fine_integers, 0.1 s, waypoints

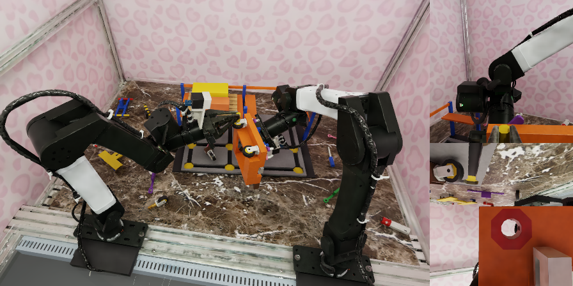R 264 -35 154, -31 81 -51, -93 -37 -2, 31. L 245 -7 282, 35 -90 27, -93 -37 -2, 10. Camera -278 -32 746, 67 10 -74, 15 -99 0
26411,-3513,15383,-19273,12882,10841,3092,24531,-736,28234,12258,-8597,16461,1017

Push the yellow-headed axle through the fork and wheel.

26409,-3508,15393,-19081,12928,10878,0,24583,-802,28089,12278,-8651,16417,0
